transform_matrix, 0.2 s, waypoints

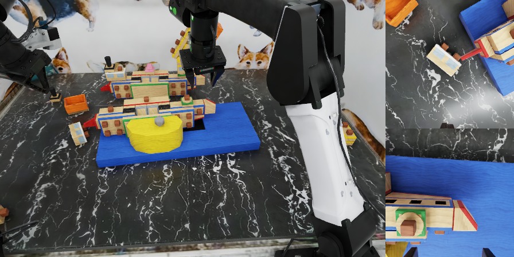R 404 -91 158, 19 0 -98, 16 -99 3, 50. L 345 279 195, 27 -17 -95, -41 -91 5, 0. Camera -158 -35 505, 74 -4 -67, -6 -100 0
right matrix: 0.970 0.155 0.188 0.404 0.158 -0.987 0.001 -0.091 0.185 0.029 -0.982 0.158; gripper: 0.050
left matrix: 0.870 -0.411 0.270 0.345 -0.377 -0.910 -0.170 0.279 0.316 0.046 -0.948 0.195; gripper: 0.000

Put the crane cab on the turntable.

right matrix: 0.945 0.268 0.189 0.406 0.292 -0.949 -0.115 -0.170 0.148 0.164 -0.975 0.175; gripper: 0.056
left matrix: 0.866 -0.421 0.270 0.345 -0.384 -0.905 -0.180 0.279 0.321 0.052 -0.946 0.195
